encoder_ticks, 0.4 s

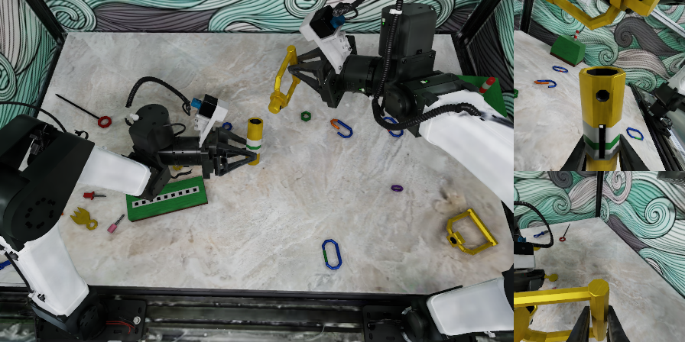R joints 16 93 69 -5 -42 -26, 413 -73 249, 45 82 -35, 89 -45 9, 15. L joints -22 114 40 64 65 -18, 308 14 126, 4 -100 -6, -89 -6 46, 28. Camera -2 -18 698, 42 3 -91, 2 -100 -2
2228,3101,2831,1994,1571,1754,15,1795,3345,2507,2773,2782,1838,28

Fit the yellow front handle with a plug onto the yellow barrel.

2234,3122,2799,2278,1467,1653,0,1795,3345,2507,2775,2782,1837,0
